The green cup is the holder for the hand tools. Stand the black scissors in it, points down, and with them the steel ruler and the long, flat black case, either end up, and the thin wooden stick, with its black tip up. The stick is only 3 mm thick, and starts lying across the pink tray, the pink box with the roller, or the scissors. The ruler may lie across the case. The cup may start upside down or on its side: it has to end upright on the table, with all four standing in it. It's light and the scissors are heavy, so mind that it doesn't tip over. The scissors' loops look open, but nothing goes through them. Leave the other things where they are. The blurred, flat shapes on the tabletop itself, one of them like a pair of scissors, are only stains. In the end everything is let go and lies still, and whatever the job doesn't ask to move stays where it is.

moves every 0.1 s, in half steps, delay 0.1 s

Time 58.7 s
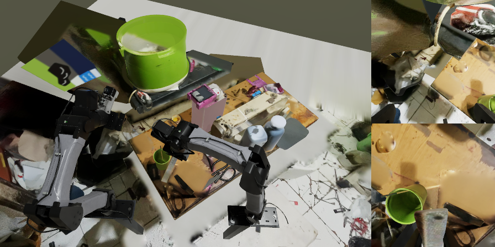C556 R490702353493594532591519464025 L430672377518572567594508467091

R466368578588478469500
R460370572591480471500
R455388559589484471500
R449402551589488473500
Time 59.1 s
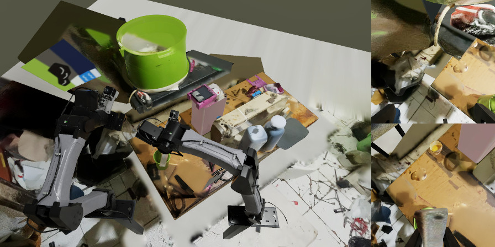C556 R482686361497577564598516485025 L430672377518572567594508467091

R450426537581492478500
R455444524571496480500
R471462518555500485500
R477470513544502492500
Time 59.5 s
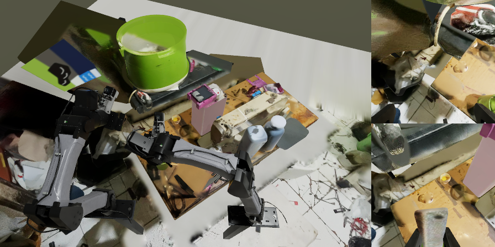C556 R475681364499555584600504499025 L430672377518572567594508467091

R487480513530504498500
R493486510522506505500
R498494508518506505500
R502500506514506503500
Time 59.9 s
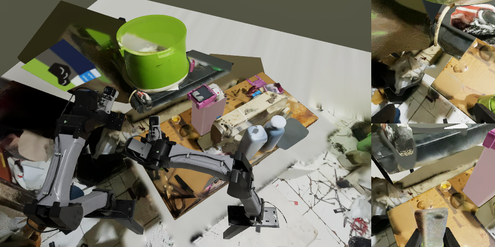C556 R473683364500547588600499501025 L430672377518572567594508467091

R502488506514506505500
R500474506514506507500
R498468506515506509500
R500468506514506507500
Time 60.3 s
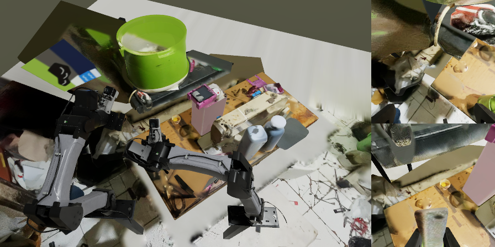C556 R473687364501547588600498501025 L430672377518572567594508467091

R500468506514506507500
R500468506514506507500
R500472504512504507500
R500476502510504505500
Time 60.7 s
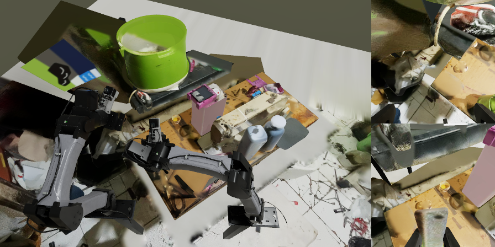C556 R473685365501545589600499499025 L430672377518572567594508467091

R500482502506502506500
R502488500
R502492500
R504494500
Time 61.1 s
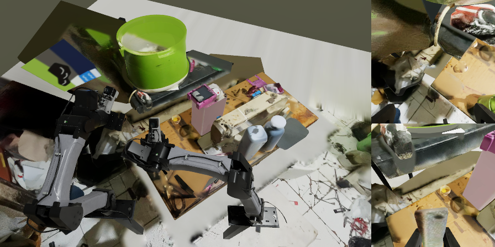C556 R472684365502541591600501498025 L430672377518572567594508467091

R504496500
R504496500
R504496498
R504494498
R504494500
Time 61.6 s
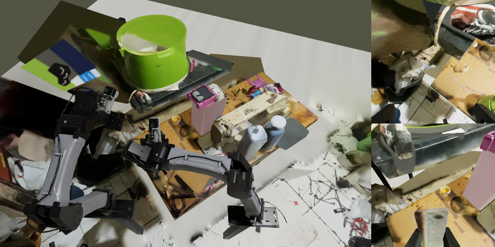C556 R472684365502541591600501498025 L430672377518572567594508467091

R504494500
R502496500
hold
hold
hold
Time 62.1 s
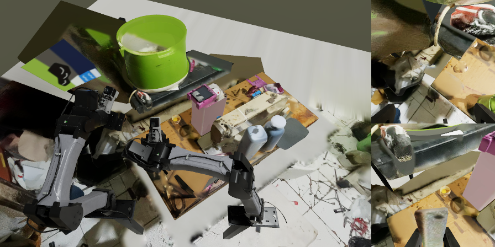C556 R473683365501541591600502498025 L430672377518572567594508467091

hold
R496508500500500502500
R494516500500500504500
R492536500500500506500
R490550501502500508500
R490564503503500510500
R488568505503500510500
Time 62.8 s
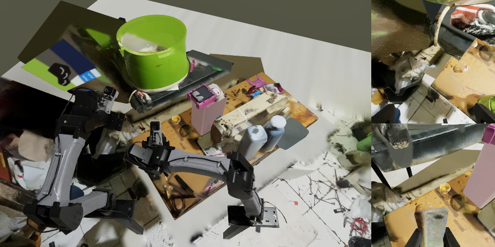C556 R473690365502541591600501498025 L430672377518572567594508467091

R488566505503500510500
R488566507503500510500
R488566507502500508500
R490564507500500504500
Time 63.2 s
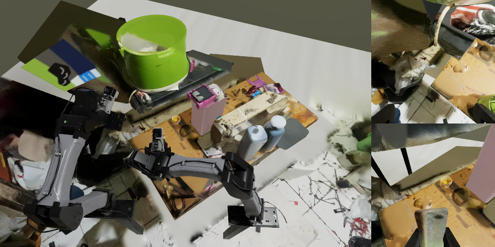C556 R473701365501541591600502498025 L430672377518572567594508467091

R488556505
R490554505
R492554502498498496500
R494552502498498494500
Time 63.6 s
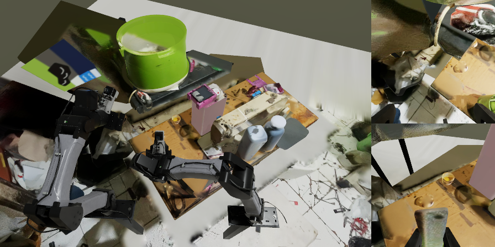C556 R473705365500540592600505498025 L430672377518572567594508467091

R492544502498498494500
R492540502496500494500
R492538502496500494500
R492538502496500494500
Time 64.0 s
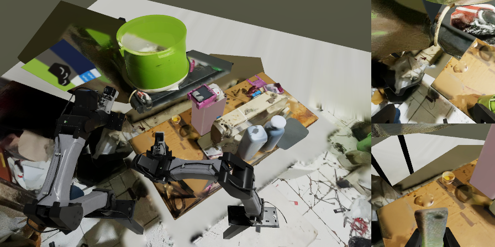C556 R473706365499540592600505499025 L430672377518572567594508467091

R492538502496500494500
R492532502496500494500
R494518502
R496502502
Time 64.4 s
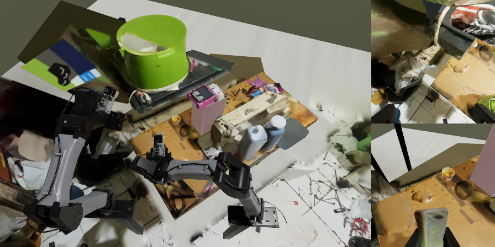C556 R473711365500541591600501499025 L430672377518572567594508467091

R498494502
R498494502
R498494502
R500496502
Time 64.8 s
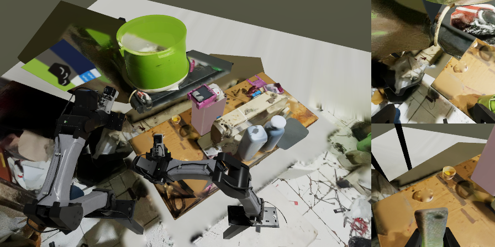C556 R472711365500541591600502499025 L430672377518572567594508467091

hold
R504502500
R504502500
R504502500
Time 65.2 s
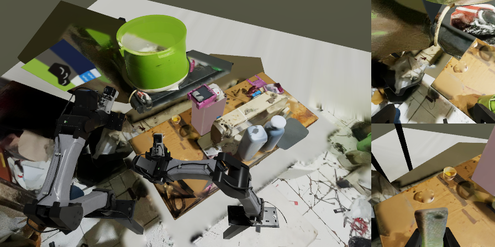C556 R472711365500541591600503499025 L430672377518572567594508467091

hold
R502502502500500500515
R502502502502500500515
R502500502502500500510
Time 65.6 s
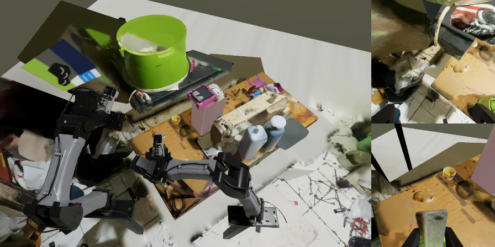C556 R472711365500542591600502499034 L430672377518572567594508467091

hold
hold
hold
hold
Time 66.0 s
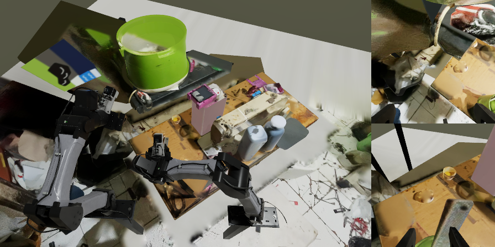C556 R472711365500541591600503499039 L430672377518572567594508467091

R504502500
R504502500
hold
hold
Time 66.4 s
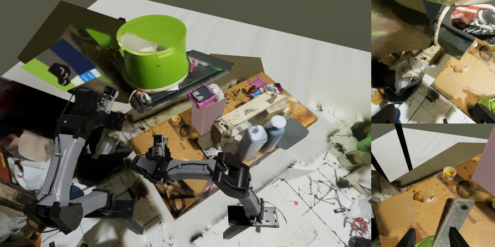C556 R472711365500541591600503499039 L430672377518572567594508467091

hold
R506496492500502498500
R509492485
R510480471498502496500
R508470458
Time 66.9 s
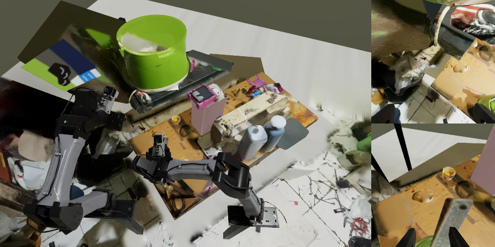C556 R473711365501541591600501499039 L430672377518572567594508467091

R507462440496494498500
R500452426494488500500
R508462417488476501500
R521478417482468497500
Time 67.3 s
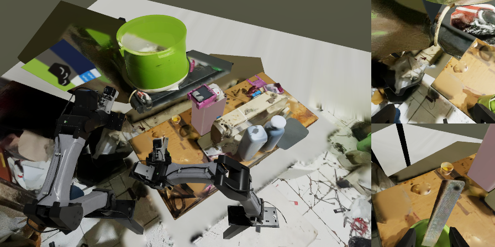C556 R474711358499543590600497502039 L430672377518572567594508467091

R541516416471456490500
R543542415467448484500
R541556414463442482500
R537558412463440484500
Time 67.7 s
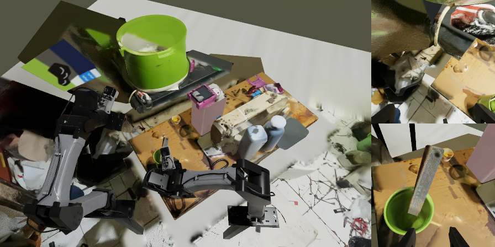C556 R484715347489554584597489520039 L430672377518572567594508467091

R535558410461438486500
R535558408461438486500
R533556408461438486500
R533556408463440488500
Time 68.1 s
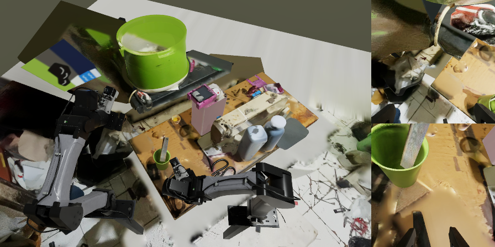C556 R496726336478569569587482546039 L430672377518572567594508467091

R530548418467446490500
R524540427471454492500
R509524443478466497500
R502514456482474501500
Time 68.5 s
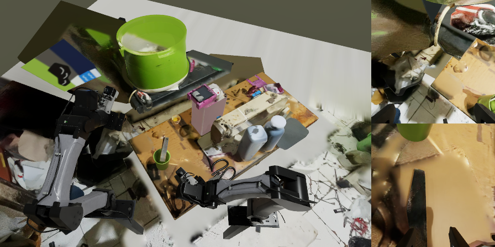C556 R505735327473580554573481565039 L430672377518572567594508467091

R492504466486482505500
R486496473488488509500
R483492479490492509500
R483490481493492510500
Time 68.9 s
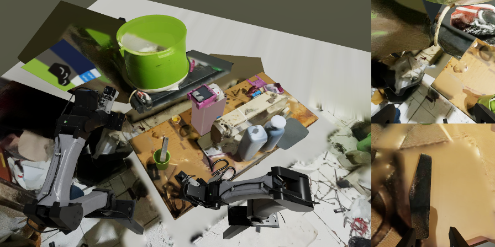C556 R506737325472583549569482570039 L430672377518572567594508467091

R485490481492494508500
R485490483492494508500
R487490485494494508500
R489494489496496506500
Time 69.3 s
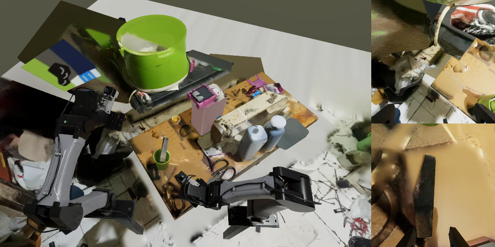C556 R505737324469583547568484572039 L430672377518572567594508467091

R494496492
R498500496
hold
hold
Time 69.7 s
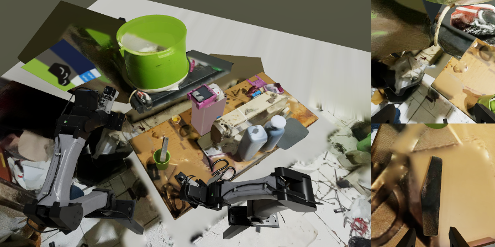C556 R504736322467583545567487573039 L430672377518572567594508467091

hold
R496506502
R490512503500500504500
R490528501
R494544500
R500550500
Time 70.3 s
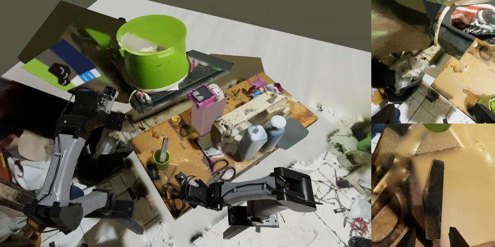C556 R503737322464582545567489573039 L430672377518572567594508467091

R502546502500500496500
R502534502
R502526502500500496500
R504520502
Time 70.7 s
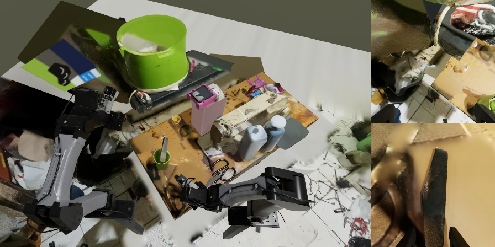C556 R504743322465582545567488573039 L430672377518572567594508467091

R504516502
R504514502
R506514502500500494500
R506514502500500494500
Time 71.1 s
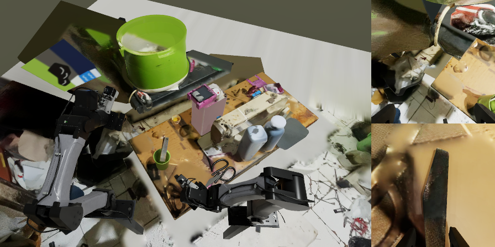C556 R504743322465582545567488573039 L430672377518572567594508467091

R506512502
R504508502
R502504502
hold
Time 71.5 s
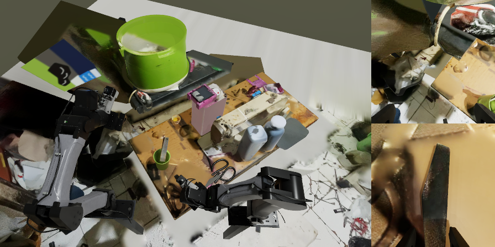C556 R504745322466583545567487573039 L430672377518572567594508467091

hold
R504502500
R504502500
R504502500
R504502500
R504502498
R504502498
R504502500
R504502500500500498461
R504502500500500498461
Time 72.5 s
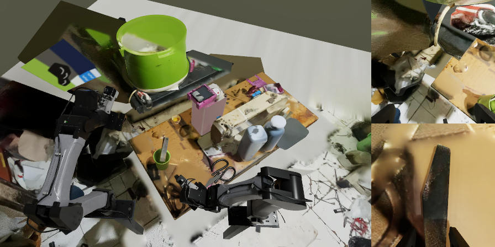C556 R504745322466582545567487574032 L430672377518572567594508467091

R502500500500500498477
R502502500500500498477
R502500500500500498477
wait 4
R506496498500500496490
R512490497500500492490
R512470495499500490490
R514454495499498488490
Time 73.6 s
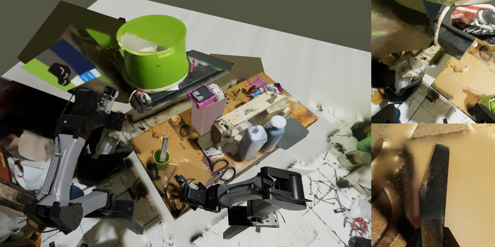C556 R504745322467583545566486574024 L430672377518572567594508467091

R510428495503488482490
R500408498507478482490
R482390505511464477490
R481388511514454471490
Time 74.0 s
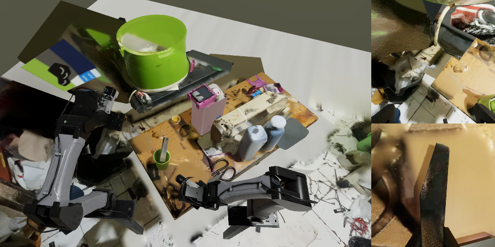C556 R507737322476587544560478577024 L430672377518572567594508467091

R485392517516444461490
R491398523517438453490
R496402528519436449490
R498410532521436445490
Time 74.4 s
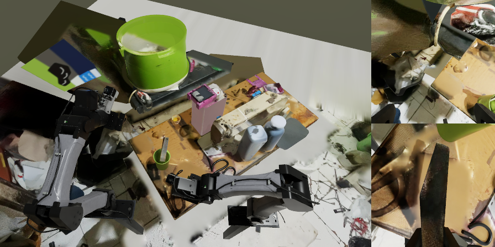C556 R503722323479588543532464588024 L430672377518572567594508467091

R500412534521436443490
R500408536523436443490
R500404540525436443490
R502404540527436442490
